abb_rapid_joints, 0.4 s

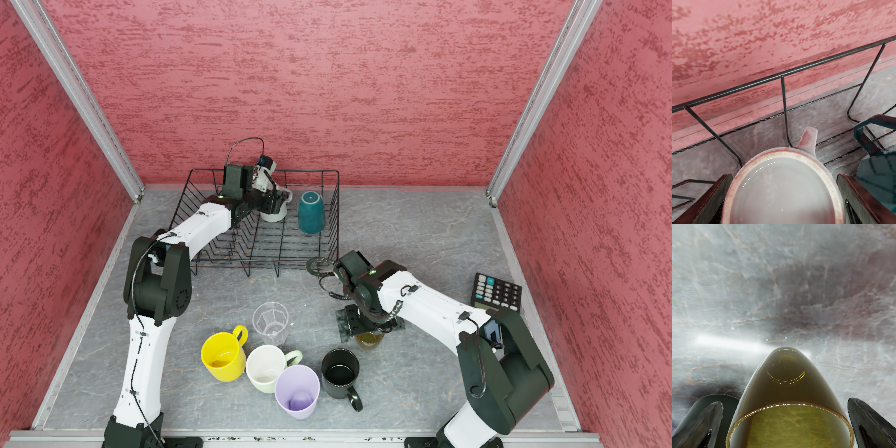R joints 36 92 63 -56 3 24, 241 -138 67, 8 0 -100, 20 -98 1, 93. L joints -15 138 114 -11 8 5, 637 119 101, 75 -33 -58, -40 -91 0, 73. Camera -107 -58 879, 63 -1 -78, 0 -100 1
T_ROB_R: MoveAbsJ [36.3,92.0,63.0,-56.1,2.7,24.4], vmax, fine, tool0;
T_ROB_R: g_MoveTo 93.4;
T_ROB_L: MoveAbsJ [-14.5,138.0,114.2,-10.7,8.1,5.2], vmax, fine, tool0;
T_ROB_L: g_MoveTo 73.4;

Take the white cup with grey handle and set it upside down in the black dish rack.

T_ROB_R: g_MoveTo 34.0;
T_ROB_L: MoveAbsJ [-14.6,138.2,114.5,-11.2,8.1,5.1], vmax, fine, tool0;
T_ROB_L: g_MoveTo 89.2;
